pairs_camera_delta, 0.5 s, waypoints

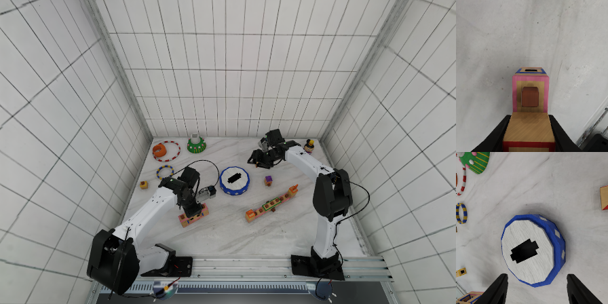R 132 56 940, -54 31 79, 84 32 44, 56. L -134 249 802, 21 55 81, 49 65 -58, 31. Camera 893, 0 -65 -76

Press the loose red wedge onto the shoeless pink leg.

R: position x=+34 y=-13 z=+63 rotation rx=+1.8 ry=+13.4 rz=-19.5 grip=-1 | L: position x=-2 y=-9 z=-10 rotation rx=+0.9 ry=-0.4 rz=+0.2 grip=-31
